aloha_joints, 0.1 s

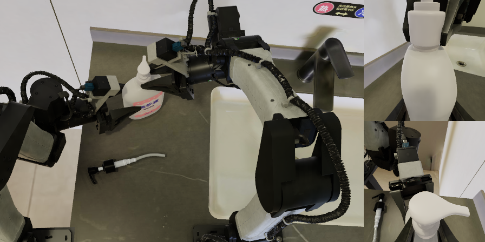R joints 8 101 68 -43 -68 -75, 317 -26 157, -4 93 -37, 100 4 1, 27. L joints -15 110 24 72 55 10, 305 5 81, 32 -94 -14, -94 -33 3, 50. Camera -3 -11 851, 31 -11 -94, -3 -99 11
[-0.264, 1.916, 0.418, 1.255, 0.960, 0.176, 0.53, 0.141, 1.761, 1.194, -0.755, -1.178, -1.311, 0.29]

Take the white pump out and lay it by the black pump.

[-0.278, 1.918, 0.409, 1.268, 0.973, 0.182, 0.09, 0.137, 1.761, 1.214, -0.885, -1.212, -1.403, 0.00]
